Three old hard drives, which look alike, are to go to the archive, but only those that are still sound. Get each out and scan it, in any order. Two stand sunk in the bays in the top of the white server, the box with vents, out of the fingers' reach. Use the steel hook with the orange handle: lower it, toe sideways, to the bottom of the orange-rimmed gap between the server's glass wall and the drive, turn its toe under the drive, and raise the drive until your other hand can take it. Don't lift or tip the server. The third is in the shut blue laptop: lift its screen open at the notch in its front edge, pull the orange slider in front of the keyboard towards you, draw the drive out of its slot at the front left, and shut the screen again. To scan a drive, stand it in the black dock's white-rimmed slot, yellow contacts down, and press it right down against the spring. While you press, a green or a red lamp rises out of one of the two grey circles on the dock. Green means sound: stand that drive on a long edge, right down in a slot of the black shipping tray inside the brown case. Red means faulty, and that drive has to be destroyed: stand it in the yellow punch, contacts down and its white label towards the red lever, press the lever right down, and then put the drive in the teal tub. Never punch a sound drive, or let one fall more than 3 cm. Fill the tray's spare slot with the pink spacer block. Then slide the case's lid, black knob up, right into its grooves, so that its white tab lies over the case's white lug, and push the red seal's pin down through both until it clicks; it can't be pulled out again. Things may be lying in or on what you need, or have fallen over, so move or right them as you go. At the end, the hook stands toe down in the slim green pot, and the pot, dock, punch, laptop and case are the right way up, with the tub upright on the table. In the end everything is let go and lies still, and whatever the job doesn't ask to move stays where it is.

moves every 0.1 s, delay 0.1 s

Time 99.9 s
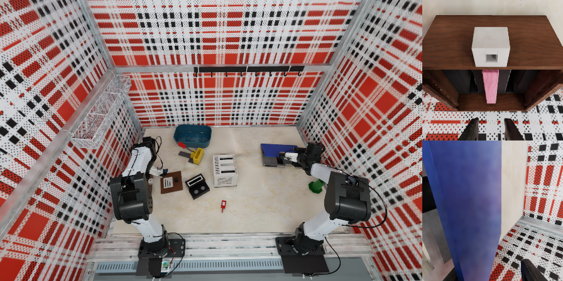C550 R617696395504562578506422562051 L407693352450586496512503401024

R502447540505502499500
R503452544504502499500
R502462543503502499500
R502469539
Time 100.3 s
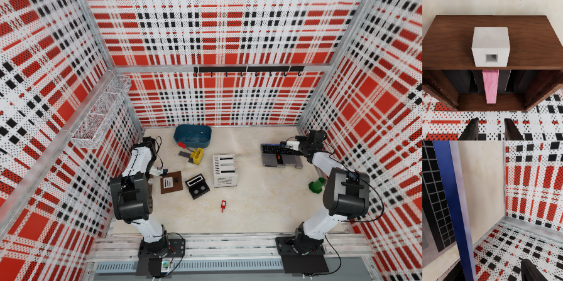C550 R618685405504560580505420560051 L407693352450586496512503401024

R500476531
R500480527501502500500
R500482524
R500483523
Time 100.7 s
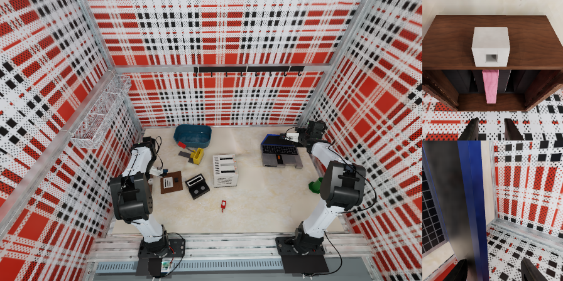C550 R619680415505560580505420560051 L407693352450586496512503401024

R499485517
R498486515
R498486514503501499500
R498485516503501499500
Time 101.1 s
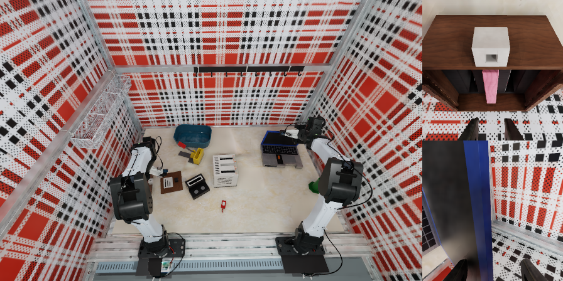C550 R619679419504561579505421561051 L407693352450586496512503401024

R498485516503501499500
R498484516504501499500
R498484515504501499500
R498485512504501499500
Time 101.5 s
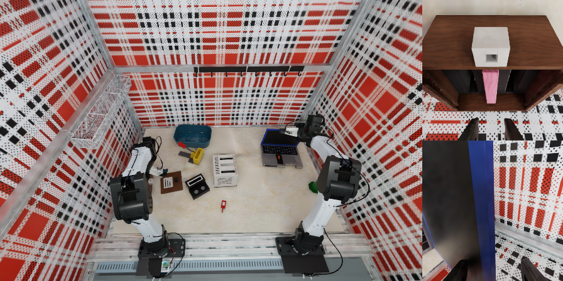C550 R619678422504561579505421561051 L407693352450586496512503401024

R498485510504502499500
R498485508504502498500
R498485508504502499500
R497485508504501499500
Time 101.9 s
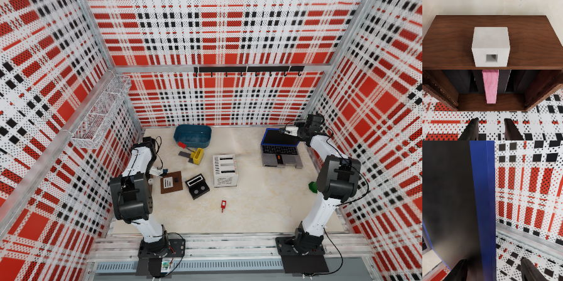C550 R619678423504561579505421561051 L407693352450586496512503401024

R498485508504501499500
R498486507504501499500
R498488505503501499500
R499492504
